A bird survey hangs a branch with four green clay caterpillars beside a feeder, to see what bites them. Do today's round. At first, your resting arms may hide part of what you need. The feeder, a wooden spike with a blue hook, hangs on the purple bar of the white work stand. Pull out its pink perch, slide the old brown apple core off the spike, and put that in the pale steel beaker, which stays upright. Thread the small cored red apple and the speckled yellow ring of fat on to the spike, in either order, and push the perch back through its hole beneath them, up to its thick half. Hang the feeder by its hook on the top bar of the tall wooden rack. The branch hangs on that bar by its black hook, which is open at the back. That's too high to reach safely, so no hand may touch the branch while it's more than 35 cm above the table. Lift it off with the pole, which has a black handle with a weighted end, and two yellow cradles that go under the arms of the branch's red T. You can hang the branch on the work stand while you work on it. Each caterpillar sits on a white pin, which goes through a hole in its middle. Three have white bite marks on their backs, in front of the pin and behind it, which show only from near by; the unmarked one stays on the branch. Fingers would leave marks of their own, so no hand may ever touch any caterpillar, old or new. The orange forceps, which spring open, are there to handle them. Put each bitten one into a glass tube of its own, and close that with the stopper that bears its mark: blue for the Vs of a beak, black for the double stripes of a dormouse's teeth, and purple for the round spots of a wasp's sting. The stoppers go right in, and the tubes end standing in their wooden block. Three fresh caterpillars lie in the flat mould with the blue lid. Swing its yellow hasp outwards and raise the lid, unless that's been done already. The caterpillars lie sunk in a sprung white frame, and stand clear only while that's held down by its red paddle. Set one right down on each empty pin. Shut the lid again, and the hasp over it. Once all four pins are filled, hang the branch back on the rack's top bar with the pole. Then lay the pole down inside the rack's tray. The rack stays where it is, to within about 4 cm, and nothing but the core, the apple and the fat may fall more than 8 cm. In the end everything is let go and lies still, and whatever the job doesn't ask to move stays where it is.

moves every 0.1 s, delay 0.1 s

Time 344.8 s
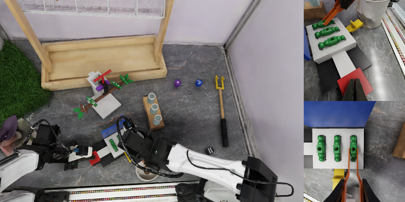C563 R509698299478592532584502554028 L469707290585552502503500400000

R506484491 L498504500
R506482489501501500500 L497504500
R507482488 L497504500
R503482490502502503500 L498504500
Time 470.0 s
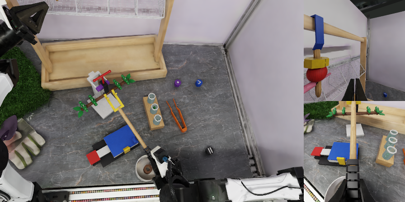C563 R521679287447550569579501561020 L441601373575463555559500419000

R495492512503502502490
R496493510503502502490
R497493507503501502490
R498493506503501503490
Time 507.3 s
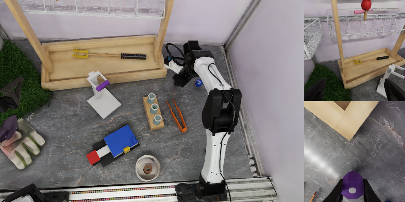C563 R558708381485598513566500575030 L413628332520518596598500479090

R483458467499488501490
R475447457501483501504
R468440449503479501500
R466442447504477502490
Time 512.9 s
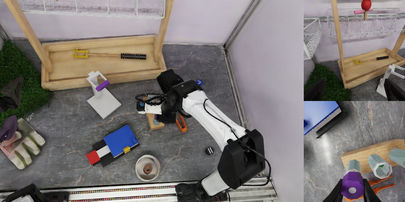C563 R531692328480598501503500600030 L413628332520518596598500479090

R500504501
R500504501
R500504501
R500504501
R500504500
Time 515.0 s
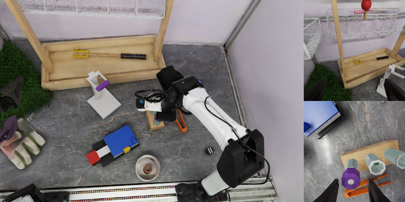C563 R531688329480598501504500600048 L413628332520518596598500479090

R534477478500511499500
R538482475500512499500
R539489475500512498500
R540493475499512498500
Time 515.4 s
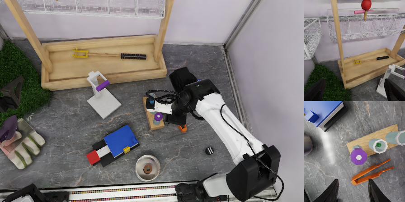C563 R542682322480598503515501599048 L413628332520518596598500479090

R540495475500512499506
R540497475501512499506
R537499476500511499500
R536502476501510499500
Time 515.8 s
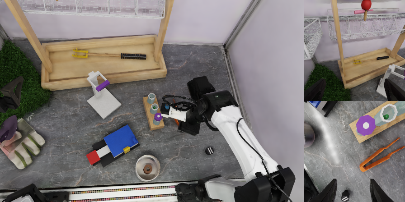C563 R554683315480598504530502596053 L413628332520518596598500479090

R536506477501510499500
R535508477501509499500
R533510479502508499500
R532512480502507499500
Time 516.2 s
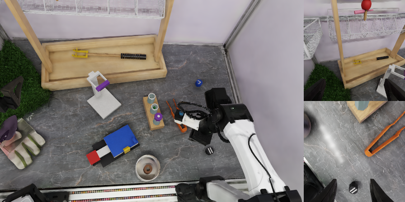C563 R566686308482598505542503591053 L413628332520518596598500479090

R530514481502507499500
R520507489503503499500
R514507493504501499500
R512508496504501499500
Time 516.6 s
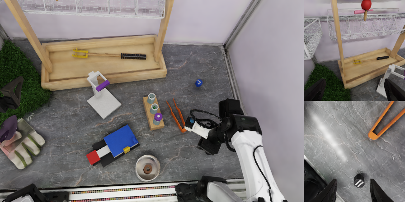C563 R574691303483598505548504587053 L413628332520518596598500479090

R514510494503502500500
R513508496503502499500
R509505498504500499500
R505504500504499499500
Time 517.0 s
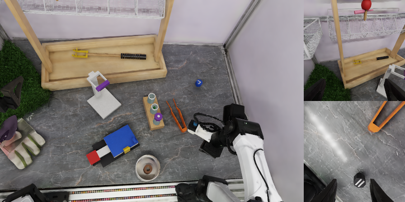C563 R577696301483598505552504585053 L413628332520518596598500479090

R504504501504499499500
R503505502504500499500
R503505502503500499500
R503505502503500499500
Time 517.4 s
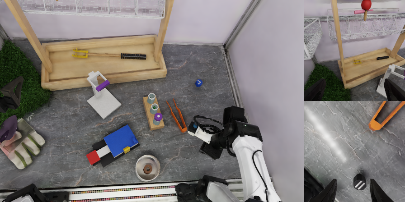C563 R578698300483598506551504586053 L413628332520518596598500479090

R503503502503500499500
R503501501
R503499501
R503498502
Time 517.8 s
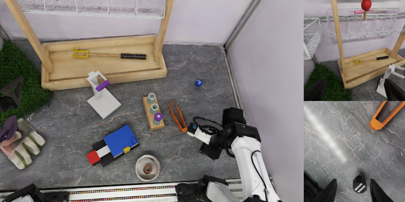C563 R578700300483598507551503586053 L413628332520518596598500479090

R502498501
R502498500
R502498500
R501498500
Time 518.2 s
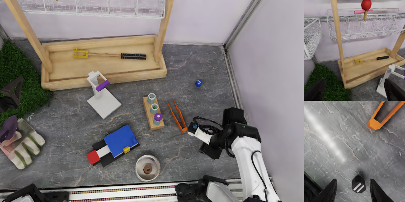C563 R578699301483598508552502586053 L413628332520518596598500479090

hold
hold
hold
hold
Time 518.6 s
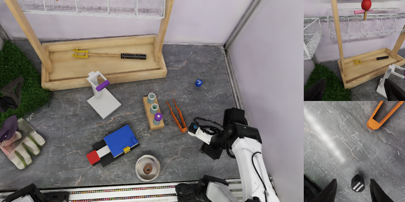C563 R578699301483598509551501586053 L413628332520518596598500479090

R508503497500497500500
R516506494500495500500
R524511491500492500500
R524514490499489500500
R517512493499489501500
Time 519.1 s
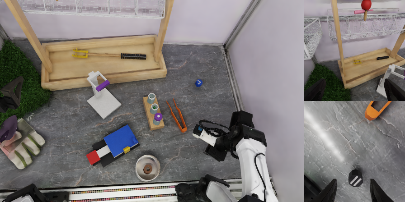C563 R584701299484598509551501586053 L413628332520518596598500479090

R511514499501490500500
R508515504503492499500
R506514505503494499500
R504513504502496500500
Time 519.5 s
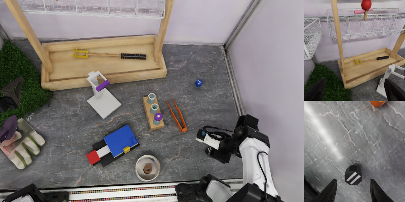C563 R588705298483598508544500590053 L413628332520518596598500479090

R502512503
R500513501
R500510501
R500509500499500501500
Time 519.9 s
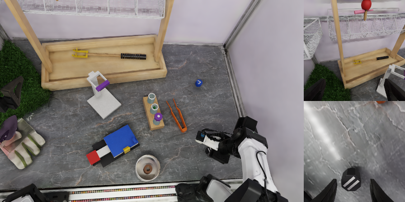C563 R589709298484598509541498591053 L413628332520518596598500479090

R499509499498500501500
R498510497497501502500
R497509496497501502500
R498506498
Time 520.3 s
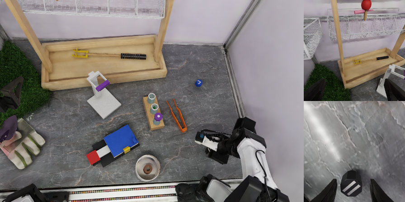C563 R589711298483598508541499591053 L413628332520518596598500479090

R499504499
R499503499
R499503499
R499503499
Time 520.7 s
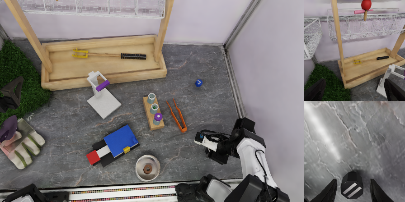C563 R589711298483598508541500591053 L413628332520518596598500479090

R499503499
R499501499499500501469
R499500499499500500469
R499500499500500500484
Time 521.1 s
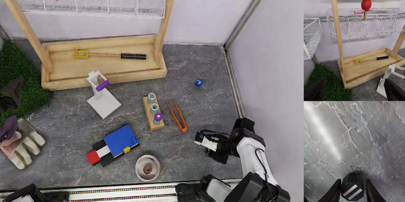C563 R589712298482598507541501591030 L413628332520518596598500479090

R499500499500500500493
R500500499500500500493
R499500499500500500493
hold
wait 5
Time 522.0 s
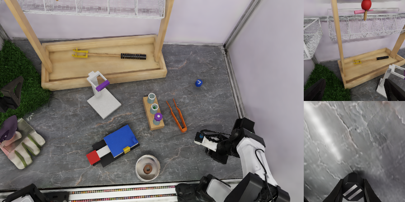C563 R589712298482598507541500591030 L413628332520518596598500479090

hold
R499491500
R498483500
R493470505499503500490
R490458512501505499490
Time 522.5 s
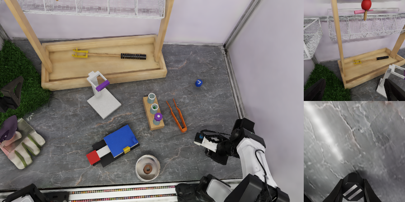C563 R588710297482598506542502591030 L413628332520518596598500479090

R480451521501509499504
R472450523500514500500
R465452526498519500490
R464453527498523500490
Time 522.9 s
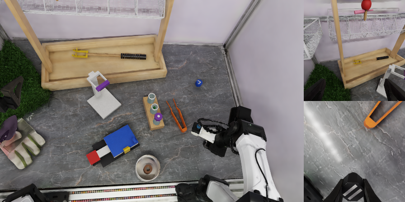C563 R578694305482598510546499589030 L413628332520518596598500479090

R463457530498526499490
R464462533498528499504
R467470532498527499500
R471475532499526498490
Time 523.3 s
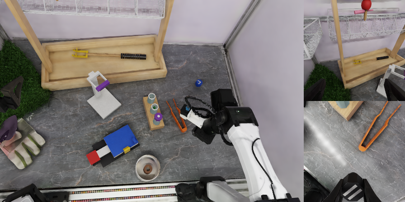C563 R565683312483598511559501581030 L413628332520518596598500479090

R475479531500524498490
R474482532502523498490
R472484534503522498504
R471485535504521498500
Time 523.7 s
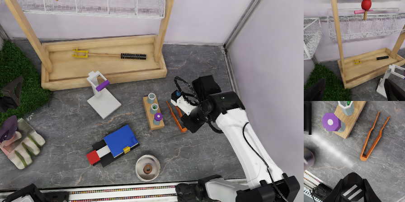C563 R554678319486598510574504568030 L413628332520518596598500479090

R470489537504521498490
R469493538504521498490
R469495537505520498490
R468499538505520499490
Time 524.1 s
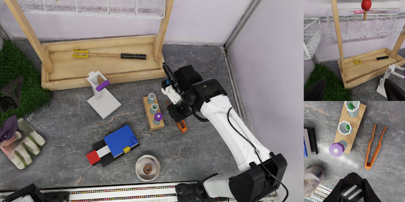C563 R543677326489599511584503554030 L413628332520518596598500479090

R469501538506519499490
R471502538507518499490
R480499531507513499490
R484500529509511500490
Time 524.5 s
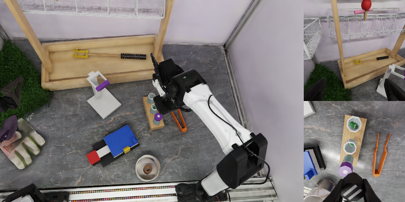C563 R534680332492599510591503540030 L413628332520518596598500479090

R487501527509508501504
R486502528509507501490
R485503527509505501493
R488500525509504500493
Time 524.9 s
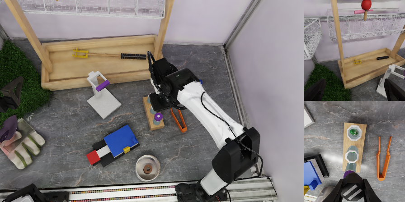C563 R531682335493599512594503533030 L413628332520518596598500479090

R491499521509502500493
R494500518508501499490
R495502516507501499490
R496505514505501498490
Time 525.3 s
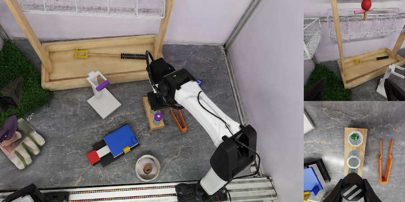C563 R529683337492599514595503531031 L413628332520518596598500479090

R497508512504500498490
R497508512504500498490
R497506512505500498490
R497503513505500499490
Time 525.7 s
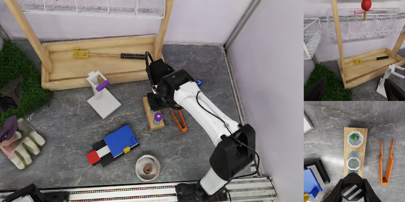C563 R529685337493599513595503530030 L413628332520518596598500479090

R496501513506500499490
R496500513506500499490
R497500513505500498490
R497500511504500499490
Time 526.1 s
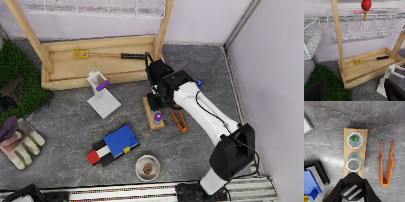C563 R529686338493599515595502530030 L413628332520518596598500479090

R498500508503500499490
R498497507503500500490
R498495504
R499496503
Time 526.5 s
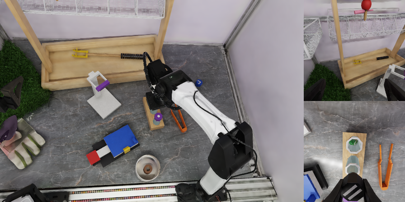C563 R528687340494598517595500530030 L413628332520518596598500479090

R499497501
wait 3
R499502500
R499506501501500501490
R499510500
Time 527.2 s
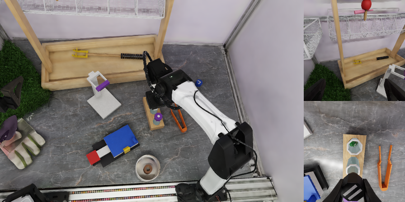C563 R528686341494598518595500530030 L413628332520518596598500479090

R500514498499500500490
R501512495
R501508496
R501507496
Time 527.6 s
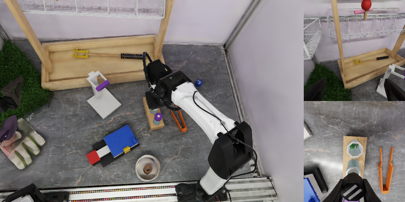C563 R528688341493598519595501530030 L413628332520518596598500479090

R502508495
R502509495
R502511495
R501510496
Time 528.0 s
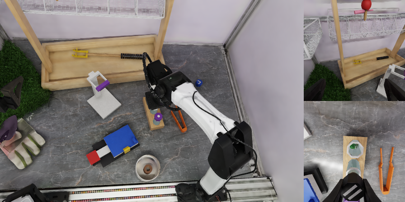C563 R528689341494598519595500530030 L413628332520518596598500479090

R501509498
R500510499
R500512499
R500514498
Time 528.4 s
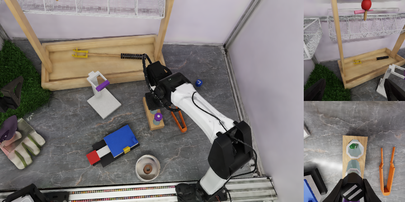C563 R528690341494598519595500530030 L413628332520518596598500479090

R501516497
R501514497
R502514495
R502514495
